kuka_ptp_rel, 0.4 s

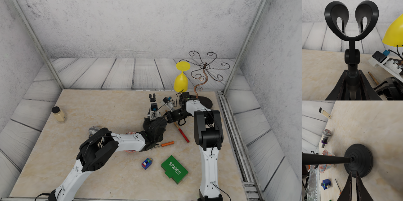R joints 6 134 99 -46 -53 -26, 452 -127 56, 2 81 -58, 59 -48 -64, 10. L joints -54 137 90 34 -60 -12, 459 -77 145, 99 11 -10, 12 -99 2, 24. Camera -131 -80 895, 66 2 -75, 2 -100 -1

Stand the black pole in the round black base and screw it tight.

R: GRIP(8.9)
L: PTP_REL {A1 -0.11, A2 0.05, A3 -0.30, A4 0.63, A5 -0.19, A6 0.39}
L: GRIP(10.2)
